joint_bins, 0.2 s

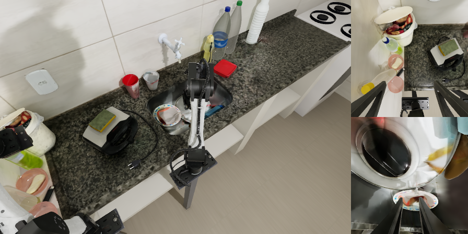R joints -37 129 83 -46 -15 77, 341 -429 90, 14 23 -96, -91 42 -3, 32. L joints 12 76 99 -83 7 11, 275 271 451, 50 -1 -87, 0 -100 1, 94. Camera -211 -8 967, 49 -30 -82, -55 -84 -1

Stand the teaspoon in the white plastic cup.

130 133 125 135 129 129 83 128 128 128 128 128 128 254
